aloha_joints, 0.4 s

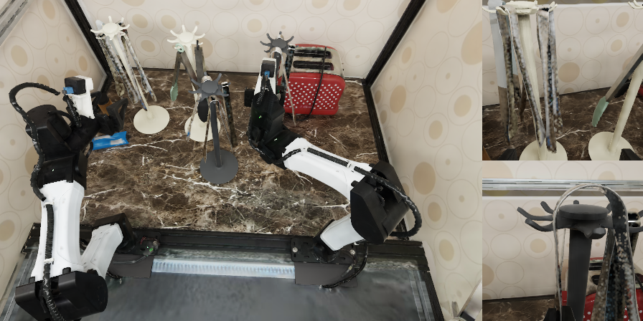R joints 45 86 59 31 52 -5, 396 -101 336, 99 -12 3, -12 -99 1, 3. L joints 18 43 43 -9 32 5, 301 310 322, 96 -25 -14, -25 -97 1, 73. Camera -158 -40 862, 48 0 -88, 4 -100 2
[0.309, 0.758, 0.755, -0.161, 0.556, 0.092, 0.80, 0.780, 1.496, 1.031, 0.537, 0.904, -0.080, 0.04]

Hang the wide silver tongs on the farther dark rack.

[0.309, 0.758, 0.755, -0.161, 0.556, 0.092, 0.80, 0.761, 1.530, 1.039, 0.560, 0.867, 0.000, 0.00]
